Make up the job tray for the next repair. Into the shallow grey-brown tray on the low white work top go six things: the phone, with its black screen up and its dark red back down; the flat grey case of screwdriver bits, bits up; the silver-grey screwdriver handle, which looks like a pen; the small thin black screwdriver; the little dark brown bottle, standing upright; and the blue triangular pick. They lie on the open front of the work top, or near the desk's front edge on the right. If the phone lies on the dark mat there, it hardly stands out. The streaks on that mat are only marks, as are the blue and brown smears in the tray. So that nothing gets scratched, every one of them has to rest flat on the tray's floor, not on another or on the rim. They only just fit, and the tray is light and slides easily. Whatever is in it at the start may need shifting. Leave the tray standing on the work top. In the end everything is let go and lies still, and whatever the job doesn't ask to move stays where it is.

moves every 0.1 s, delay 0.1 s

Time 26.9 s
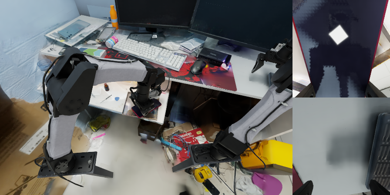C554 R644595356505599513588502452088 L500635331490599493553500415072

L491489513502529501490
L490489513503529501490
L490489513503529501490
L489489513503529501490
L488489512503529502490
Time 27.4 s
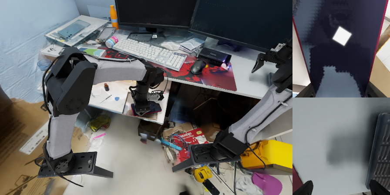C554 R644595356505599513588502452088 L498635332488599496520498402072

L487488512503528502490
L486488510503528502490
L485488510503528503490
L487488508503520502490
L491487508504512500490
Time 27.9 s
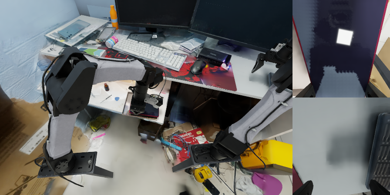C554 R644595356505599513588502452088 L496635333484599499486497401072

L493486507504506499490
L493486505504503499490
L494486505504502499490
L494486504504501499490
L495487504504500499490
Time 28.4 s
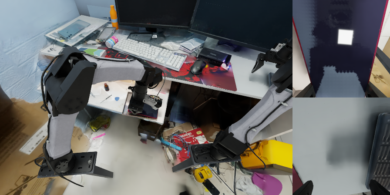C554 R644595356505599513588502452088 L494635333484599500480497402072

L498488505504499499490
L499491504503499499490
L500496502
hold
hold
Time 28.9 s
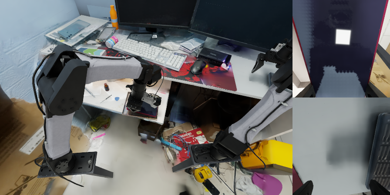C554 R644595356505599513588502452088 L494632334485599504480501402072

hold
R515500498502501499500 L499501500500498501490
R530499497503501498500 L498502501
R533499497504501497500 L497502501500498501490
R538499498504500497500 L498503501
R537499499504498497500 L498505500
R529498502504497497500 L499505499
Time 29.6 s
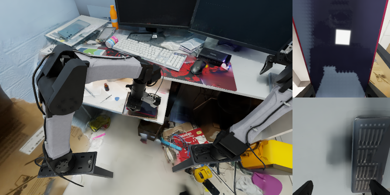C554 R656594353509598516586500449088 L493632335484599504480501402072

R526499500504498498500 L499507499
R523499501504497498500 L499508499
R520498504504497498500 L499508499
R518499502504498499500 L500511500
R517499503504498499500 L501514501
